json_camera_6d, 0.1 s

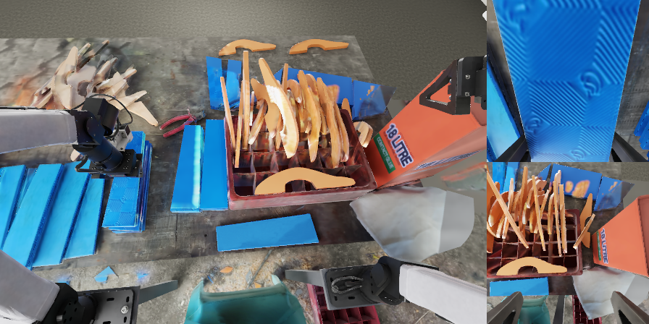R 329 -101 338, -7 -8 99, 100 -3 7, 92. L -332 34 629, -4 41 91, 100 -2 6, 70. Camera 688, 5 -43 -90
{"right": {"position": [0.329, -0.101, 0.338], "rotation": [-0.026, -0.997, -0.079, 0.997, -0.032, 0.068], "gripper": 0.092}, "left": {"position": [-0.332, 0.034, 0.629], "rotation": [-0.041, -0.911, 0.411, 0.998, -0.020, 0.055], "gripper": 0.070}}

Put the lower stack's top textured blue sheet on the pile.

{"right": {"position": [0.329, -0.101, 0.338], "rotation": [-0.026, -0.997, -0.079, 0.997, -0.032, 0.068], "gripper": 0.092}, "left": {"position": [-0.335, 0.046, 0.641], "rotation": [-0.042, -0.903, 0.428, 0.998, -0.020, 0.056], "gripper": 0.030}}
